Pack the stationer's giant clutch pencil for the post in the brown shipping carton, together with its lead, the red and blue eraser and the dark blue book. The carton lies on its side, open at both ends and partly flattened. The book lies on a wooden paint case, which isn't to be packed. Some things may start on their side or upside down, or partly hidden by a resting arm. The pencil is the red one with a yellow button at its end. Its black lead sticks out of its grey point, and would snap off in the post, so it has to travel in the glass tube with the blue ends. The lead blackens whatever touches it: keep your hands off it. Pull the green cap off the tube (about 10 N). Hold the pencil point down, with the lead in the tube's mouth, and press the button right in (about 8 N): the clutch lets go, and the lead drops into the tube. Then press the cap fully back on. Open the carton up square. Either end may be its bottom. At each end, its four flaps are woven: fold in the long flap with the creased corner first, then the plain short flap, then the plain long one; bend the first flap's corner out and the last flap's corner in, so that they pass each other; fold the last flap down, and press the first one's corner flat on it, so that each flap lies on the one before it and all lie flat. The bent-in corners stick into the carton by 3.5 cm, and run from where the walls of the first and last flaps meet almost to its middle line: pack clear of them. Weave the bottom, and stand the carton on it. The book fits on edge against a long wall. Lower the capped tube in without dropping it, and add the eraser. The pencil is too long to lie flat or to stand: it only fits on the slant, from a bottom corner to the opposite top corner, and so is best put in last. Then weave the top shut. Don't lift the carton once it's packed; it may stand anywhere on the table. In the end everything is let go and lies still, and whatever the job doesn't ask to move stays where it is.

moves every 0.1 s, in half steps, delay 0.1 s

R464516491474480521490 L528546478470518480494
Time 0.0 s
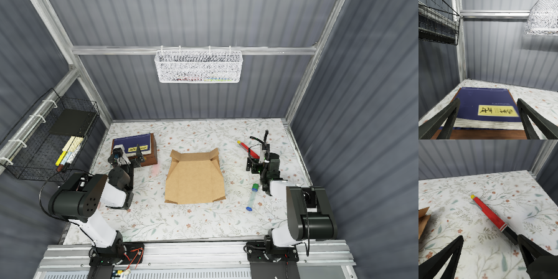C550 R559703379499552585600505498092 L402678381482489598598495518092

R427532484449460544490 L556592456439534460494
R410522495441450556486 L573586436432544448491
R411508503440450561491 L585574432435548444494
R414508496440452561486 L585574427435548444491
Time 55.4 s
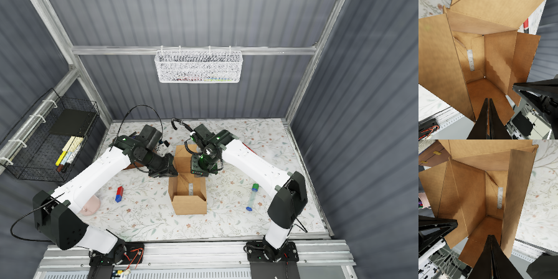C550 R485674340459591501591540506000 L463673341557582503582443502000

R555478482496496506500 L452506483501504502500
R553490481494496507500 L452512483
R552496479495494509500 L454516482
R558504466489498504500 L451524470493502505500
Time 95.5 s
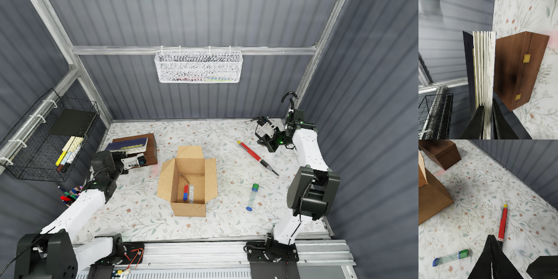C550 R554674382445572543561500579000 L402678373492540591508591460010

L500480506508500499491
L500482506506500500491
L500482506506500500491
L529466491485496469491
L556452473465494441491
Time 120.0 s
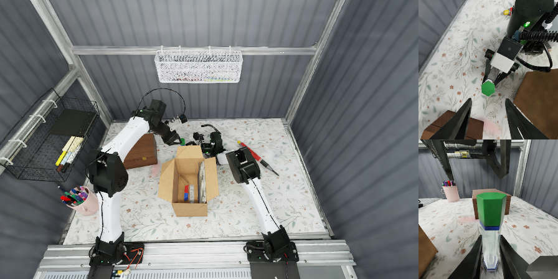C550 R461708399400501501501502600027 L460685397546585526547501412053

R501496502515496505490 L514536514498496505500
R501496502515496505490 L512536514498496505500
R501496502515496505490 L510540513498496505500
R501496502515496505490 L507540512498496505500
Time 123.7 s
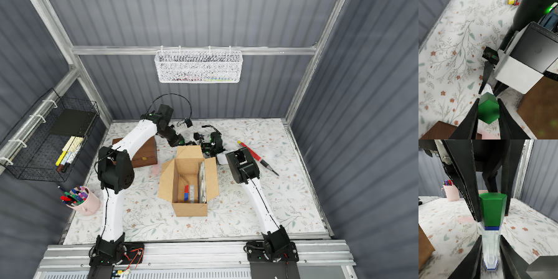C550 R461708400400499499499498600027 L464694400544587523547500412026

R499508498494502496490 L499496503502500499475
R499510498494500496490 L499496503
R500526496487500494490 L503486507507500497490
R501542493481500490490 L506474510510500494490
R503558490476502488490 L510454515515502490490
R504574488473502487490 L515434520521502487490
R505586485471502486490 L520414522526504483490
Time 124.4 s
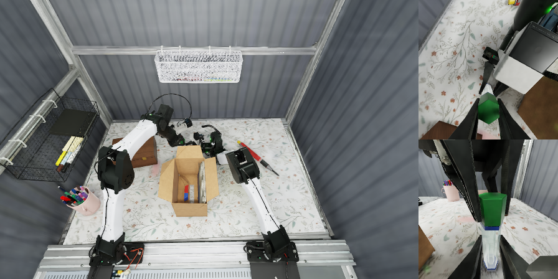C550 R461708400400499499499499600027 L464694400544587524548500412026

R505596481465500484490 L524396527531504481490
R507600480465500484490 L525380531536506477490
R506606478463500483490 L528364532540506475490
R506602478465500484490 L528354527541506473490
R507602480465502484490 L528356527541506473490
R507602480465502484490 L528360527539506474490
R506602478467500483490 L529360523537508474490
R504590479471500486490 L523372519532510477490
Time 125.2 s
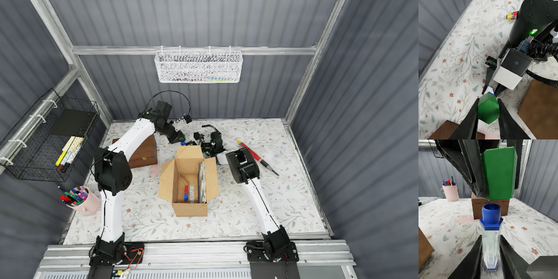C550 R461708400400499500500499600027 L466682403550580533547507412026

R503576481476500488490 L518392512527510481490
R502564484478500489490 L487426490516510485490
R501554487481500490490 L458450470509508486490
R502544488484500491490 L443464456504508488490
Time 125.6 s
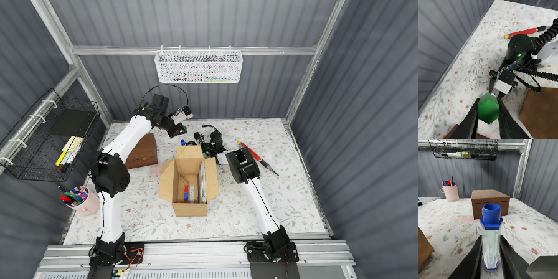C550 R461708400400499500500499600027 L467674402556575536545509411026

R500538489486500493490 L428474456504504488490
R499530492489500494490 L431478457504506490490
R499524492491500495490 L441486455503508490490
R500520494491500495490 L443484454504508490490
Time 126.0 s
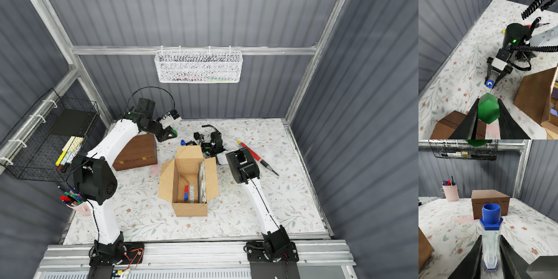C550 R461708400400499500500499600027 L454674395557575534547505412026

R500516494492500497490 L439484451504508488490
R498514494494500496490 L442486452504508488490
R498514494494500496490 L436484459504506490490
R498514494494500496490 L433486458503502490490
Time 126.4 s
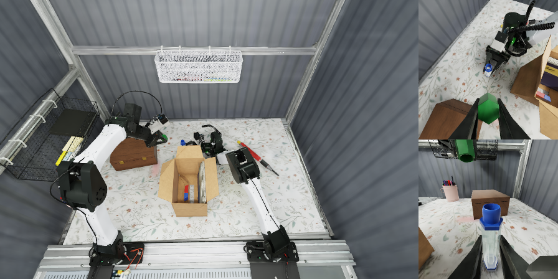C550 R461708400400499500500499600027 L443675389559573534548502412026

R500514494494500496490 L438490458501500491490
R500514494494500496540 L461488466501502493490
R500514494494500496540 L488486477502506495490
R500514494494500496540 L505484485504508494490
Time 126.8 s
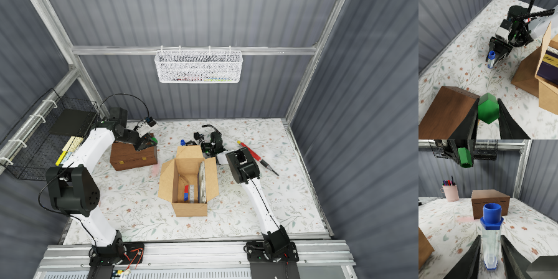C550 R461708400400500500500499600063 L433676386558573536552500414026

R498512494494500496521 L507486484502508495490
R500510494495500498515 L507486486502508495490
R499504496497500499506 L506486487502508495490
L506486487502506495490
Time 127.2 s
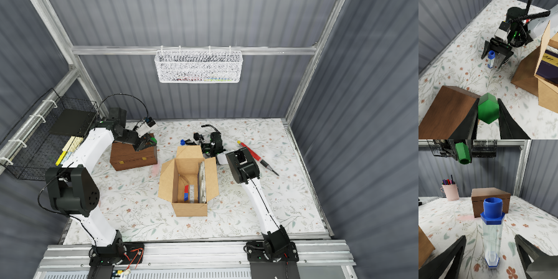C550 R461710400400501500500502600083 L433676386559573535551500414026

L506486489502506495490
L506486489502506495490
R500498496500498500500 L506486489502506495490
R501496493503496501500 L506486489502506495490
R521492494 L506486489502506495490
R541488494 L506486489502506495490
R536486494 L504486490502506495490
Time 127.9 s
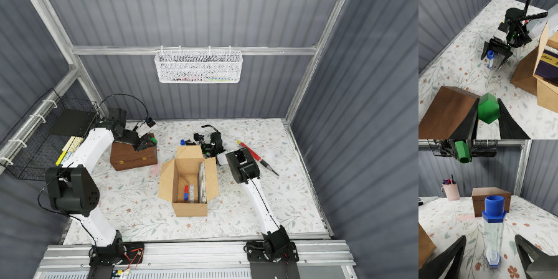C550 R462712398400502499499504600083 L434676385560572534550500413026

R544468502508498503500 L503488492
R540450503513498506500 L502490495
R539448500513496506500 L501494497
R528448500513496506500 L499494498
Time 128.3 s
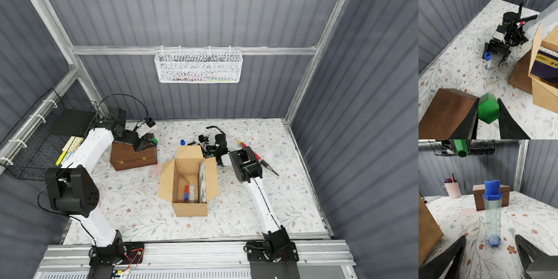C550 R469713399400502500500506600083 L435675384562571533548499412026

R524450501512498504500 L499494498
R520452501512498504500 L500494500
R520454501512498504500 L500494500
R520456503510498504500 L500494500
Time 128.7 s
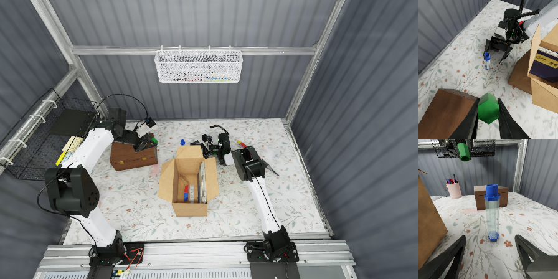C550 R472712399400502500500505600083 L435675384562571533548499412026

R523458504510500503500 L500496500
R523458504510500503500 L500494500
R519456503510500503500 L500496500
R512456502510498504500 L500496500
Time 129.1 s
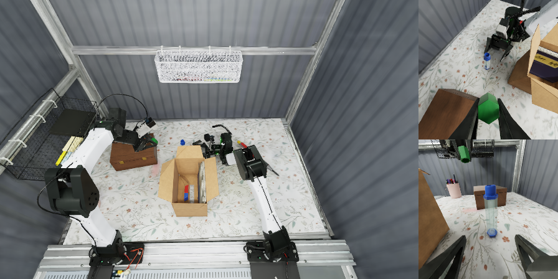C550 R475711400400502501501505600083 L435675384562571533548499412026

R506460500510498503500 L500496500
R504462499510498503500
R504464499510498503500
R504464500508498503500
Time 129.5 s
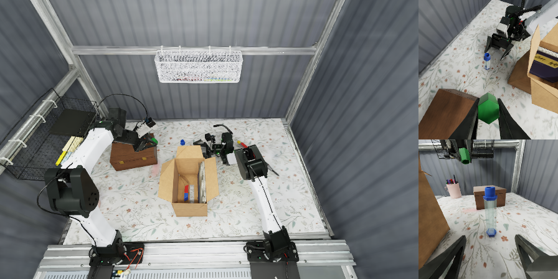C550 R476711400400502501501504600083 L435674384562571533548499412026

R504462500508498503500
R504462500508498503500
R503462501510498503500
R504462500510498503500
R504462500510498503500
R504462500508498503500
R504462500508498503500
R504462500508498503500
R503462501508498503500
R503462501508498503500
R503466501508498503500
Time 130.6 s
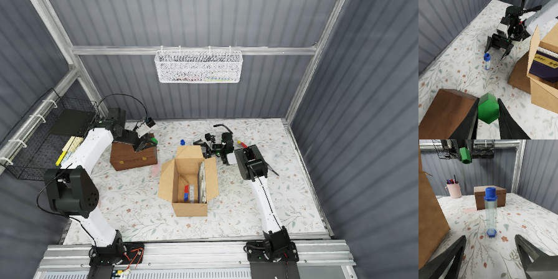C550 R476710399400502501501503600083 L435674384562571533548500412026

R503472501507498501500
R503474501505498502500
R503476503
R503476503
R503476503
R503476503
R503476503
R503476503
R503476503
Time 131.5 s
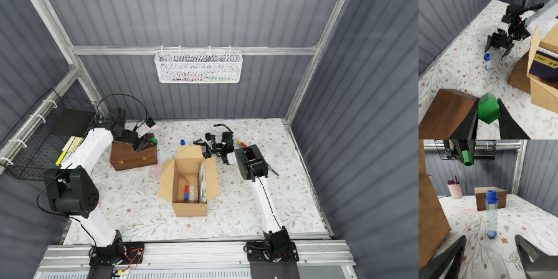C550 R476709399400501500500502600083 L435674384562571533548500412026

R501480502
R501488502
R498496501
hold
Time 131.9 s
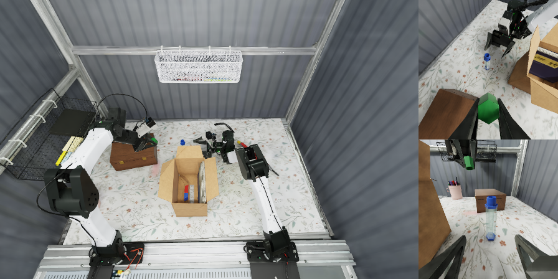C550 R476706400400500500500500600083 L435674384562571533548500412026

hold
R522512500487508484500
R545524499474514467500
R566514499469520456500
R578504501470522452500
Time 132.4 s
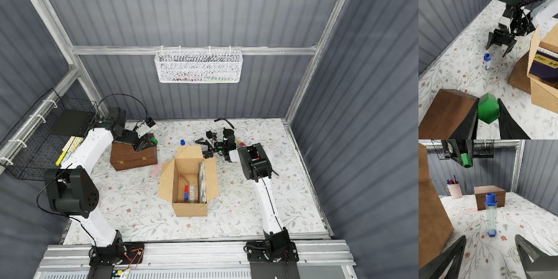C550 R480706400400508503503506600083 L435674384562571534548500412026

R588510493468524446493
R593522484461524440493
R604520486459526435492
R615508491459528430500
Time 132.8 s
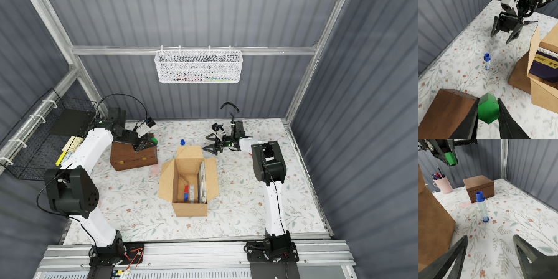C550 R495700403407534515522515596075 L435674384562571534548500412026

R626506491460530428495
R632510486459532426500
R634526481457532425495
R635536476456532423500
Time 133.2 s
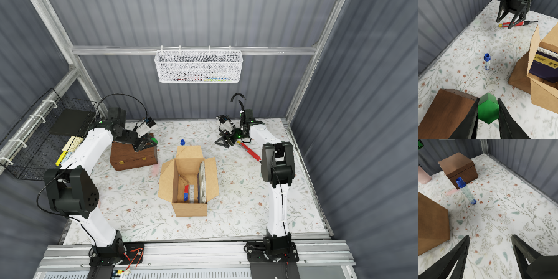C550 R512696406424560524541516590070 L435674384562571534548500412026

R633548472454534424500
R634562470452534422500
R636580463443536424500
R638596457437538424500
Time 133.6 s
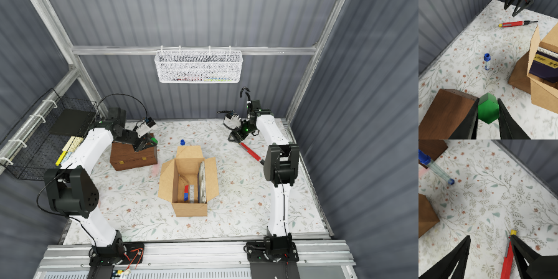C550 R530693408454585527561508579068 L435674384562571534548500412026

R624596476447536433494
R609586497458532444494
R573566494470522463500
R545552482475512476500
